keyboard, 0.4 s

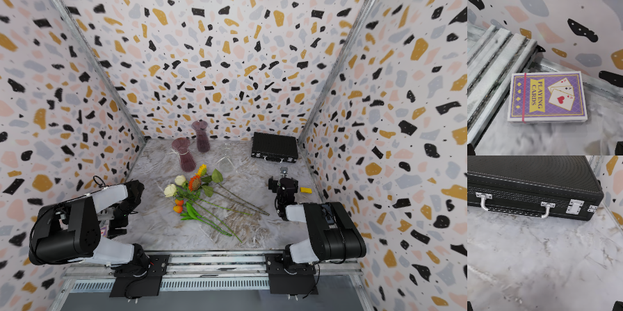R 280 698 429, 25 39 89, 96 -19 -18, 98. L -529 719 185, -71 59 -38, -46 1 89, 98. Camera 793, 2 76 64, 100 -2 0

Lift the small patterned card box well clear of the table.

L> a13 f19 s6
